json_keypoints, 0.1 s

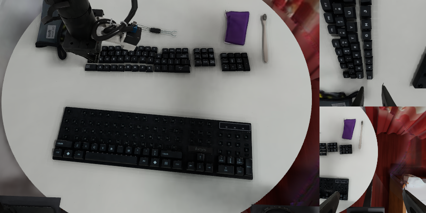R 280 -354 295, 45 2 -89, -1 -100 -3, 92. L 364 156 81, 3 0 -100, -100 3 -3, 24. Camera 26 -13 535, 42 3 -91, 3 -100 -2
{"right": {"points": [225.3, -356.6, 402.2, 280.3, -298.1, 296.9, 279.4, -409.9, 293.8]}, "left": {"points": [360.2, 156.7, 201.3, 342.0, 157.1, 80.6, 386.1, 155.7, 82.0]}}

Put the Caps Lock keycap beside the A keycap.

{"right": {"points": [225.1, -356.4, 402.4, 280.1, -297.9, 297.2, 279.5, -409.7, 294.1]}, "left": {"points": [354.7, 135.4, 208.6, 334.6, 136.0, 88.3, 378.2, 135.7, 88.9]}}
